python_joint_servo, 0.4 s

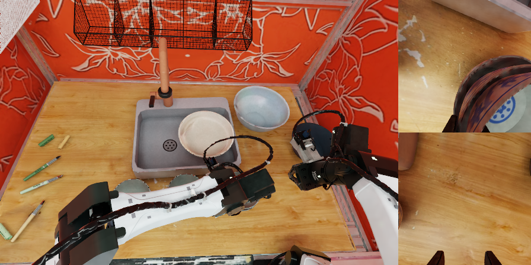R joints -15 65 54 -60 -11 -29, 241 -336 144, 37 9 -93, 28 -96 1, 37. L joints -71 123 101 -54 -14 -91, 195 -130 81, 30 -16 -94, 34 -90 26, 16. Camera 0 0 717, 56 -7 -83, -3 -100 7
right.servo_j([-0.266, 1.127, 0.946, -1.042, -0.185, -0.511])
right.gripper.move(0.037)
left.servo_j([-1.241, 2.150, 1.771, -0.942, -0.236, -1.588])
left.gripper.move(0.016)

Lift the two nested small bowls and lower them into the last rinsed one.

right.gripper.move(0.038)
left.servo_j([-1.228, 2.153, 1.753, -0.908, -0.234, -1.584])
left.gripper.move(0.000)
